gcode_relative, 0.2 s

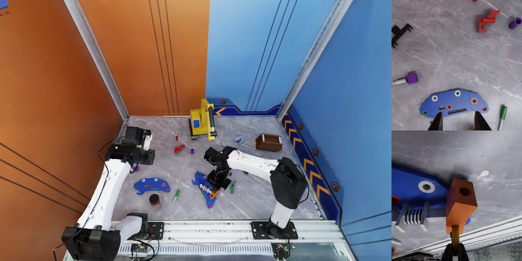R 161 -39 70, -32 21 -92, -61 -80 3, 7. L 267 276 218, 47 -7 -88, -14 -99 0, 34. Camera -128 55 874, 65 0 -76, 0 -100 0

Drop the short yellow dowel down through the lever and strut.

T1 G91 G1 X0.2 Y0.6 Z-0.3 A0.0 B0.0 C0.0 S0.0
T2 G91 G1 X0.0 Y0.0 Z0.0 A0.0 B0.0 C0.0 S33.9
